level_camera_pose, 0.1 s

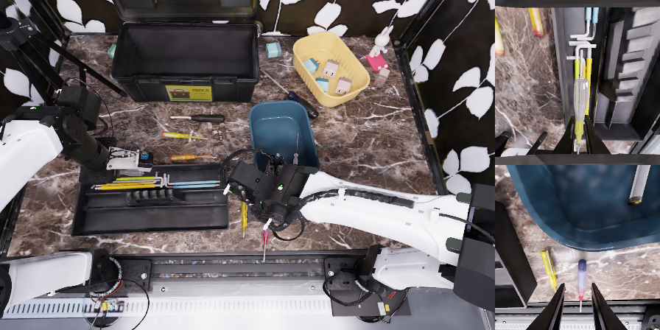R 67 643 144, -3 99 13, 99 5 -10, 36. L -301 624 230, 1 100 4, 4 4 -100, 14. Camera 700, 3 93 38, 100 -3 0
R517661286497599513599505490036 L425656308501600504504504400014

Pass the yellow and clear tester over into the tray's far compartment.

R518662286501599514599501489037 L425657305501600500505499400000
